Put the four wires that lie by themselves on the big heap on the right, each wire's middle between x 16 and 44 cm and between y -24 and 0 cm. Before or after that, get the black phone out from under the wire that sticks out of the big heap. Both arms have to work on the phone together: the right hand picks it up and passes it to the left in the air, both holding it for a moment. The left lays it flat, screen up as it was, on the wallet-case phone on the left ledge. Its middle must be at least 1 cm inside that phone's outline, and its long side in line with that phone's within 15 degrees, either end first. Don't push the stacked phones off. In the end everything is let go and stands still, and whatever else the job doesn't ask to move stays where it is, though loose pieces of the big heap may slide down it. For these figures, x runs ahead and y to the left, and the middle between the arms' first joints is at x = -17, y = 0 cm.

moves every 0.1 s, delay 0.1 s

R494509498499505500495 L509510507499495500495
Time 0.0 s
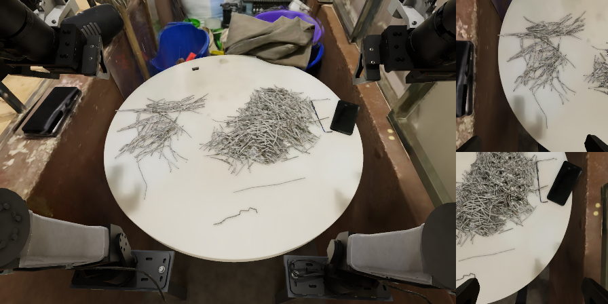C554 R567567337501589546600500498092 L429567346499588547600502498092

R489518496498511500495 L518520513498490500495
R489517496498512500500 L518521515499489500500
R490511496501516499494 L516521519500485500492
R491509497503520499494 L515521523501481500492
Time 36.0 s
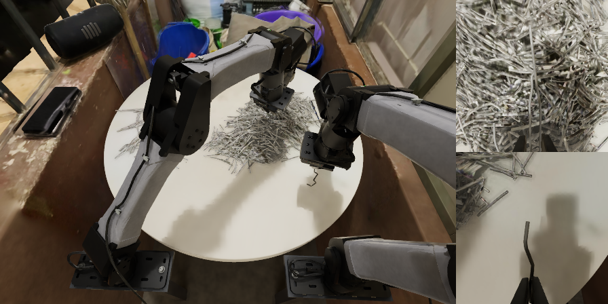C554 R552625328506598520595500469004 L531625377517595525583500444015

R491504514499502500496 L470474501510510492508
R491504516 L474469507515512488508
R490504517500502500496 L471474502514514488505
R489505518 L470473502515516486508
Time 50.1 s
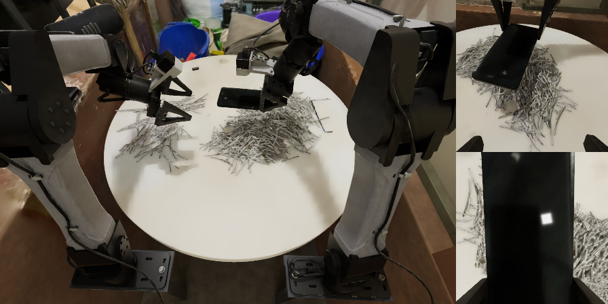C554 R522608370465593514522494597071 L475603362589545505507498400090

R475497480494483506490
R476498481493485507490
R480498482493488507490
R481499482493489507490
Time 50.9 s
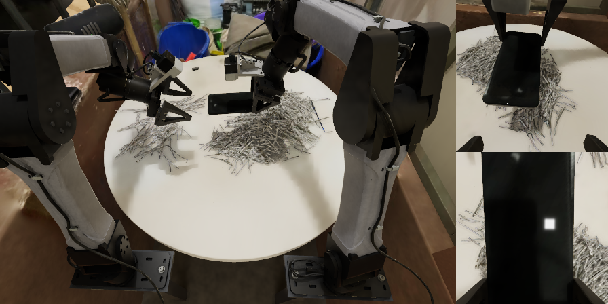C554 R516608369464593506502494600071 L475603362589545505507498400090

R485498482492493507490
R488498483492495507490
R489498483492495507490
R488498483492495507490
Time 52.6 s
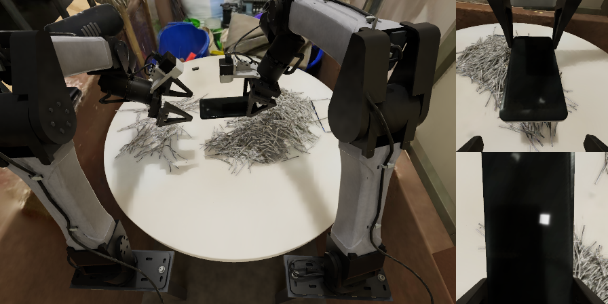C554 R511607364458590497494501600071 L475604362589545506508497400090

L522501505505498501500
L517496508507497501500
L514495508506497502500
L513496506506498502500
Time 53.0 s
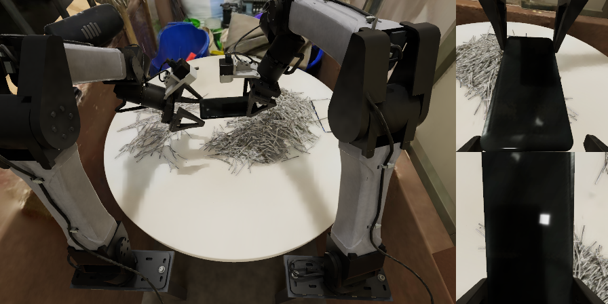C554 R511607364458590497494501600071 L483608361589544505508493401090

L512497506506498502500
L509497504506498502500
L508496504506499503500
L510495504506499503500
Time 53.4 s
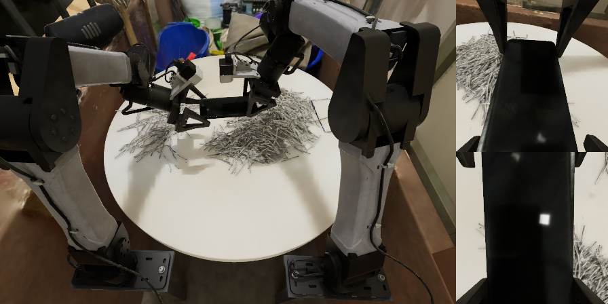C554 R511607364458590497494501600071 L486609362589544505510492401090

L510495504507499503500
L508494504507499502500
L505494503507499502500
L503494503506499502470
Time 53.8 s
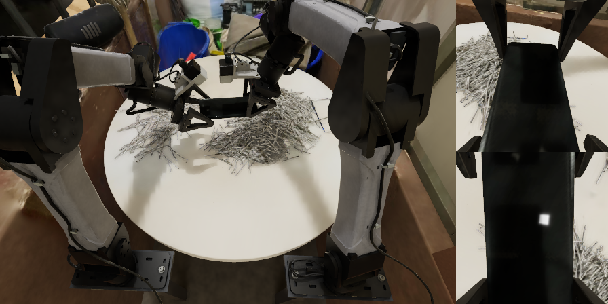C554 R511608364458591496494501600071 L488609362589545505510492401090

L502494503506499502470
L502494502506500502484
L503494501506500502488
L503494501506500502488
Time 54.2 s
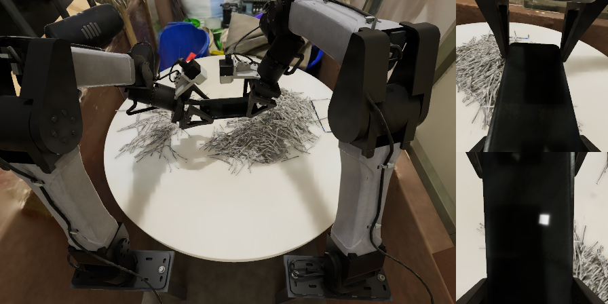C554 R511608364458591496493501600071 L488609362589545506510493401073

L502494502506500501488
L502495502505501501490
L502496502504501500490
L502496502504501499490
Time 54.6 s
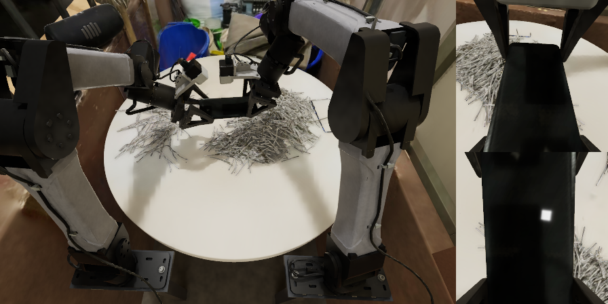C554 R511608364458590496492500600071 L488609362588547508512494401073

L502496502504501499490
L502496502503501499490
L502496501503501499490
L502496501503501499490
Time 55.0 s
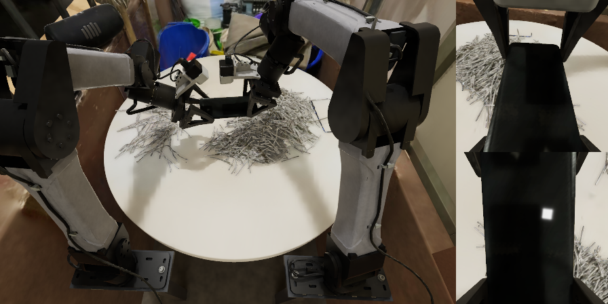C554 R511608365458591497492499600071 L488609363588547508512495401073

L501497500
L501497500
L501497500
L501497501
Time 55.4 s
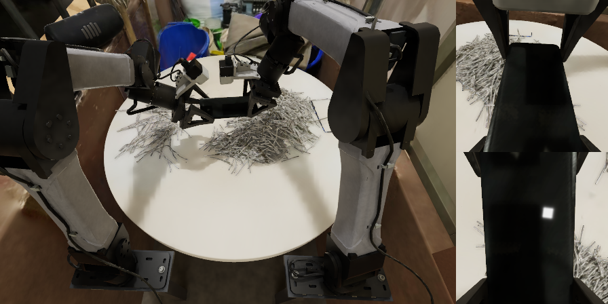C554 R511608365458591497492499600071 L488609363588547509512496401073

L501497501
L501497501
L501497501
R500499499499502500522 L501497501
R500499499499502500522 L501497501
R500499499500499500515
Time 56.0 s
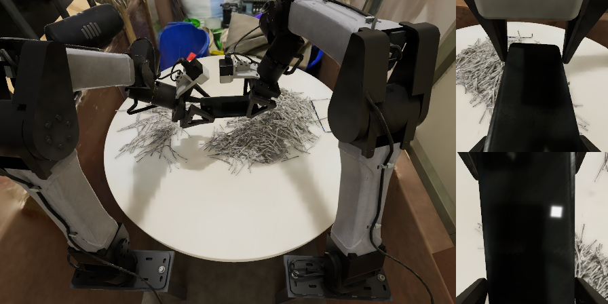C554 R511608365458591497497502600084 L489607363588547510510502401073

R501500500503494500500 L497504497492498499490
R501500500503492500500 L496507497490498500490
R501500500504492500500 L496508497490498500490
R509497500503493500500 L486506496491498500490
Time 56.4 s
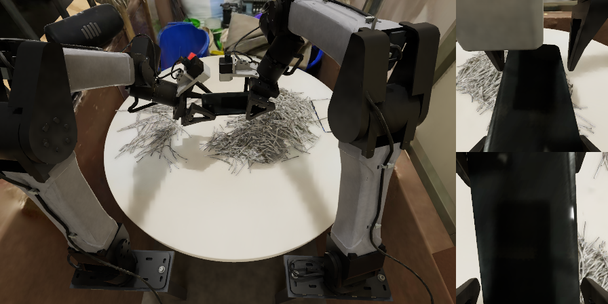C554 R511608364458591497500503600091 L489606363588546510508506401073

R517495501503494500500 L475505496492498500490
R525491501502495500500 L462500498494495500490
R533488501501496500500 L456496499496493500490
R529486501501496500500 L462495496497494500490
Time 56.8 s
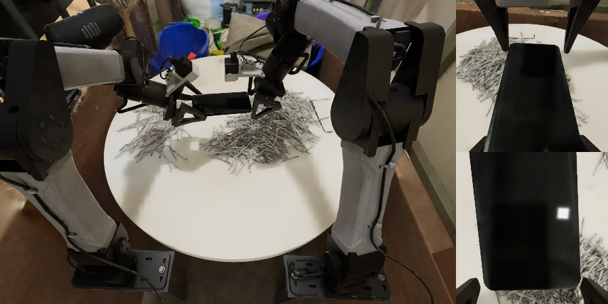C554 R515607365458591497498502600091 L481606363588546512513501401073

R528485502502495500500 L464490494498491500490
R528486501501495500500 L464484494499488499490
R527489501500495500500 L464480494500487499490
R526491501499495499500 L462481491499485499490
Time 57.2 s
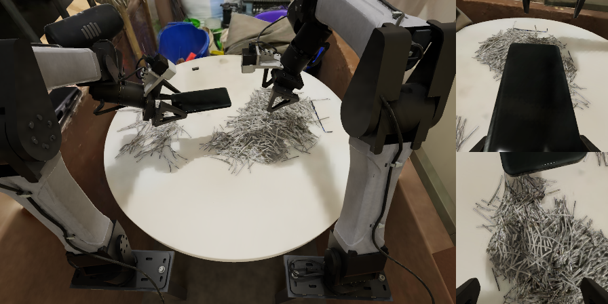C554 R525602367458591500498499600091 L468603364586546522525501403073

R522496501497495499500 L462485490496484498490
R519500499496495499500 L465489490494484498490
R513503497496495499500 L464489491494483497490
R508505495496496500500 L463489491495482497490
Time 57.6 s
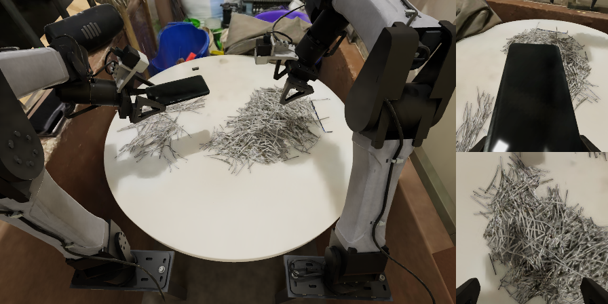C554 R532599369458591501497497600091 L455597363581545538541504409073

R503505496497496500500 L464490491495483497490
R502505497497496500500 L462490492495483497490
R502505498497497500500 L461490493496482498490
R502505498497497500500 L465492493496483497490
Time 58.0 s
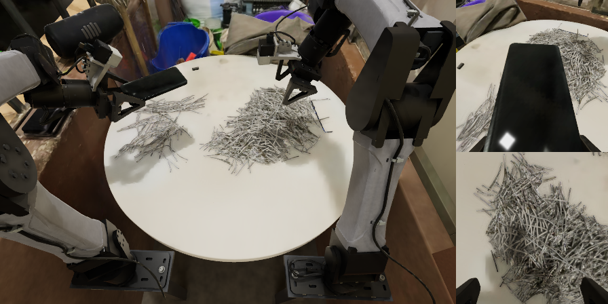C554 R533599369458591500496498600091 L444593362574544550555503416073

R502505499498498500500 L464492492496482498490
R501502498 L462495491496481498490
R500500498 L464498492496483498490
R500499498 L461501492497482499490
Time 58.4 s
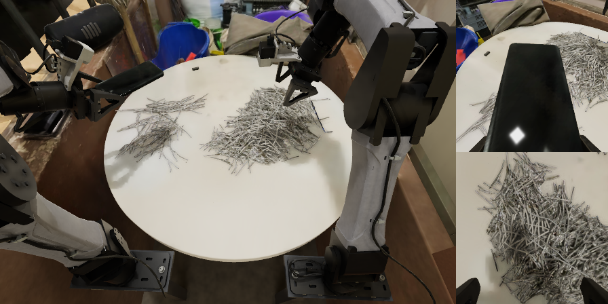C554 R533600369458591498494500600091 L432590361565544562569500428073

R500500498 L459502493498481500490
R500500498 L463502494498482501490
R500500497 L460502494499481502490
R500500497 L456503494499480503490
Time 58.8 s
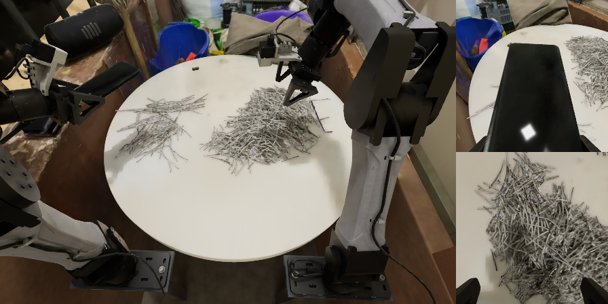C554 R533600369458591498493499600091 L419589358553543573582496443073

R500500497 L459505494499481503490
R500500497 L456506494499480503490
R500500497 L454505493499479504490
R500500497 L457504494499481504490
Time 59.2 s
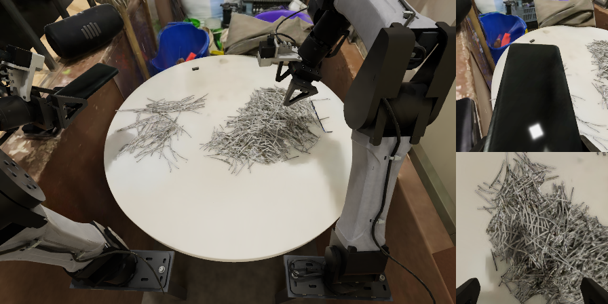C554 R533600369458591498493499600091 L408590355540543581591495458073

R500500497 L454503494499479504490
R500500497 L454503494499479504490
R500500497 L458503494499481504490
R500501497 L461507495499483505490
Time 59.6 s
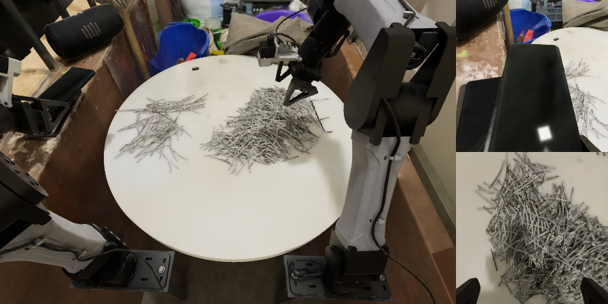C554 R533600369458591498493499600091 L396591353526544586596494474073

R500500498 L467510496499485505490
R500500498 L470514496499486505490
R500500497 L475511498499489505490
R500500498 L479510499499491505490
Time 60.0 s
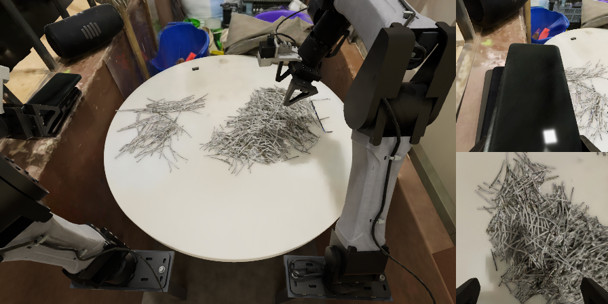C554 R533600369458591498493499600091 L390594351516544588599494485073

R500500498 L482510501500493505490
R500500497 L484513500499494505490
R500500497 L485515500499494504490
R500500498 L485512500499494504490
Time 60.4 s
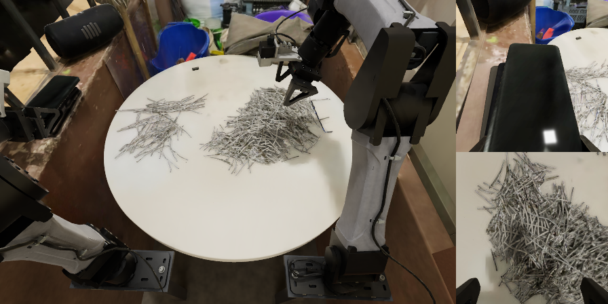C554 R533600369458591498493499600091 L389595351514544589599495487073

R500500497 L485514500499494504490
R500500498 L485514500498495504490
R500500498 L485514500498495504490
R500500497 L485513500498495504490
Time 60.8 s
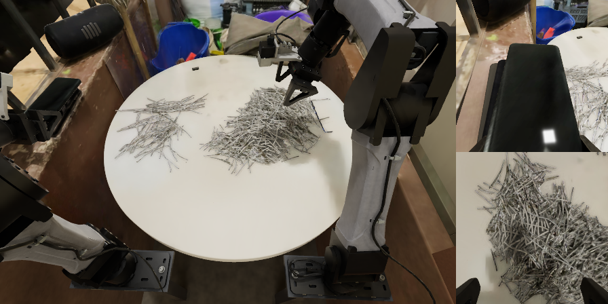C554 R533600369458591498493499600091 L389597351514543589599495487073

R500501497 L485511500498495504490
R500500497 L485510500498495504490
R500500498 L485509500498495504490
R500500498 L485509499498495504490
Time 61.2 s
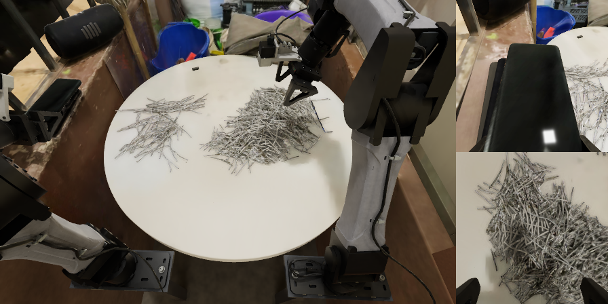C554 R533600369458591498493499600091 L389598351514543589599495487073

R500500497 L485509499498495504490
R500500497 L488508499498495503490
R500500497 L493507500498497502490
R500500498 L496505500
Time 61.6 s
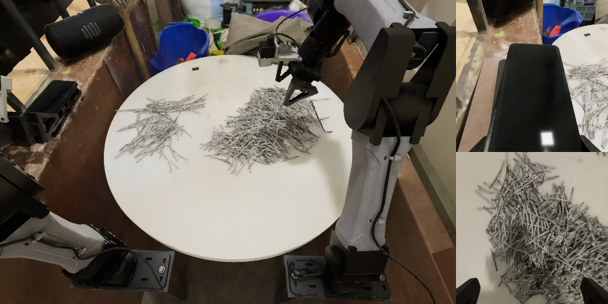C554 R533600369458591498493499600091 L386599351509544589600498490073

R500500498 L498503500
R500500498
R500500498
R500500497
R500500498
R500500498
R500500498
R500500498
R500500498
R500500498 L501499500501500500516
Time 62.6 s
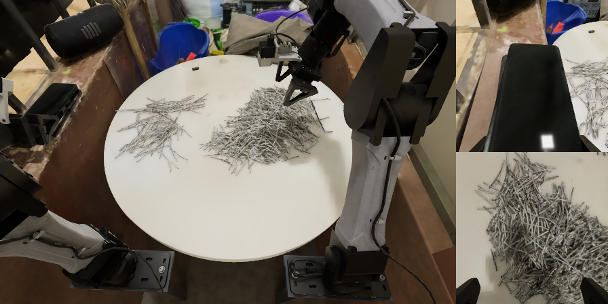C554 R533600369458591498493499600091 L385600351508546589600498492073

R500500497 L501499500501500500516
R500500497 L501499500500500500512
R500500498 L502501499
R500501498 L503501499
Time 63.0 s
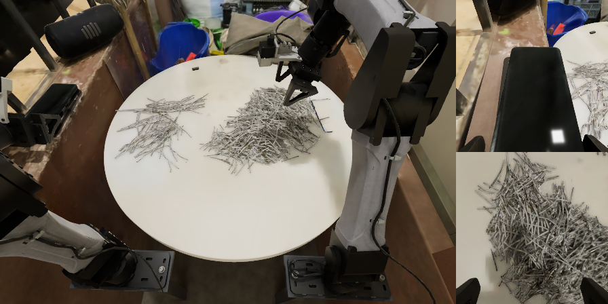C554 R533600369458591498493499600091 L384600351508545589600500492088

R500500498 L502501499
R500500497 L503494495
R500500498 L503487491
R500500498 L504476485
R500500498 L504465482
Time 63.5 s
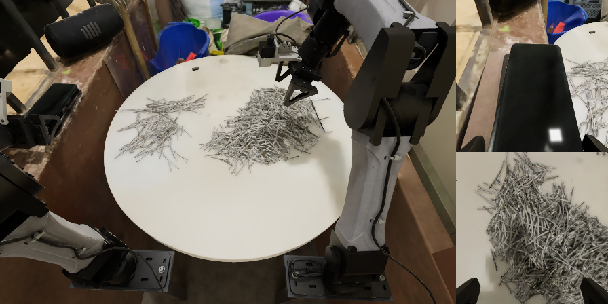C554 R533600369458591498493499600091 L385600350508546588600497493088

R500500498 L505456480
R500500497 L508456478
R500500497 L510472484500503499500
R500500498 L511486490499503498500
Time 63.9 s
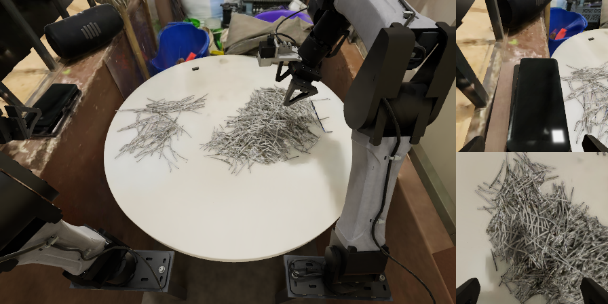C554 R533600369458591498493499600091 L383587344505545589600500495088

R500500498 L511497495499503497500
R500500498 L508497497499503499500
R500500497 L505495498
R500500497 L504495499
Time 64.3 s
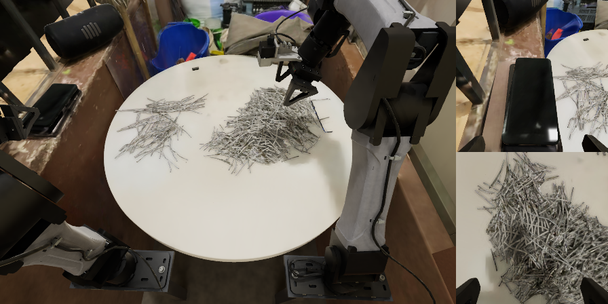C554 R533600369458591498493499600091 L385586342507545589600497493088

R500500498 L503494499
R500500498 L502495500
R500500498 L501497500
R500500498 L500498500
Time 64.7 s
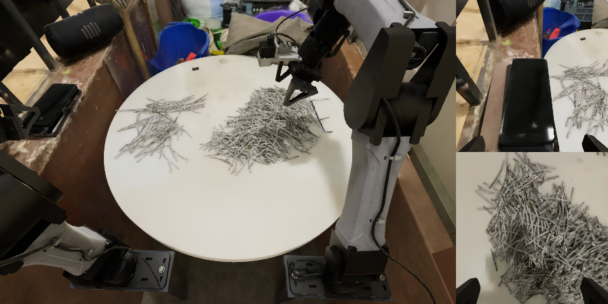C554 R533600369458591498493499600091 L386586342509546589600498492088

R500500498
R500500498
R500500497
R500500497
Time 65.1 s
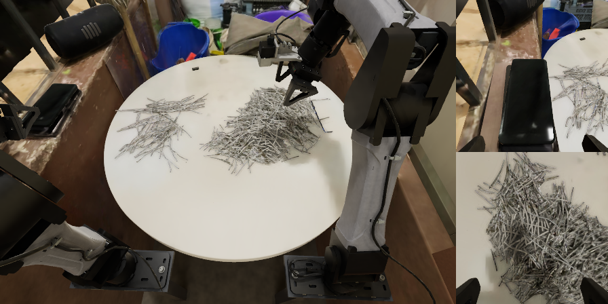C554 R533600369458591498493499600091 L386585342509545589600498491088

R500500498
R500500497
R500500498
R500500498
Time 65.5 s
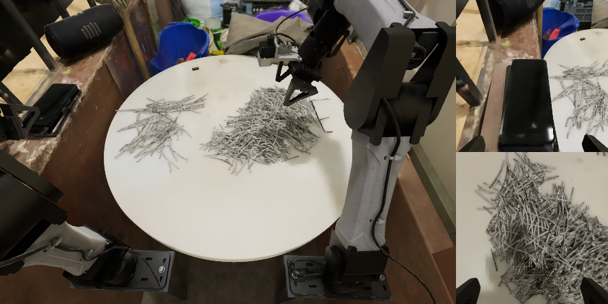C554 R533600369458591498493499600091 L386585342509545589600498491088

R500500498
R500500498
R500500498
R500500498
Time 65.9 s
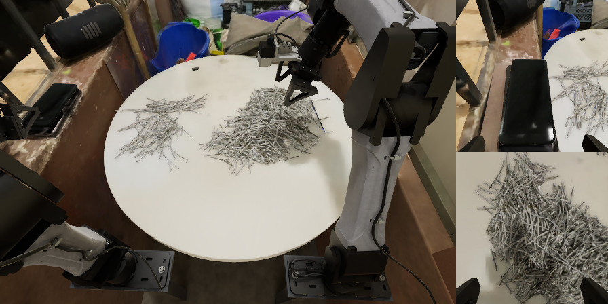C554 R533600369458591498493499600091 L386585342509545589600498491088

R500500498
done
